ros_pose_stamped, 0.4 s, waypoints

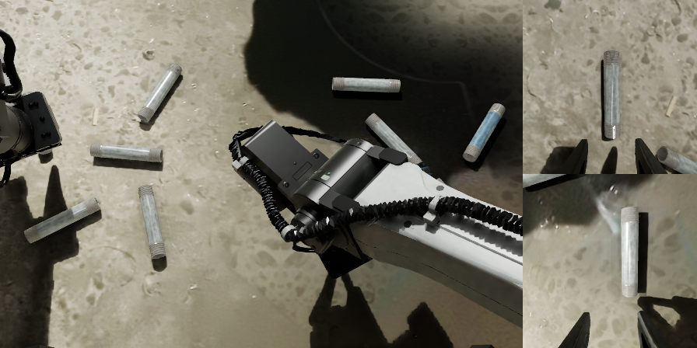R 204 -97 66, 26 -18 -95, -87 -47 -15, 42. L 334 308 57, 42 15 -89, 39 -92 2, 42. Camera 7 -1 682, 40 0 -92, 0 -100 0
right_pose: {position: {x: 0.2035, y: -0.0971, z: 0.0660}, orientation: {x: 0.842, y: -0.514, z: 0.162, w: 0.010}}
right_gripper: {position: 0.0423}
left_pose: {position: {x: 0.3342, y: 0.3080, z: 0.0570}, orientation: {x: -0.953, y: -0.195, z: -0.228, w: 0.034}}
left_gripper: {position: 0.0422}

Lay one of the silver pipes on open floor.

right_pose: {position: {x: 0.2014, y: -0.1051, z: 0.0629}, orientation: {x: 0.840, y: -0.513, z: 0.175, w: 0.030}}
right_gripper: {position: 0.0419}
left_pose: {position: {x: 0.3367, y: 0.3101, z: 0.0546}, orientation: {x: -0.950, y: -0.202, z: -0.234, w: 0.039}}
left_gripper: {position: 0.0417}
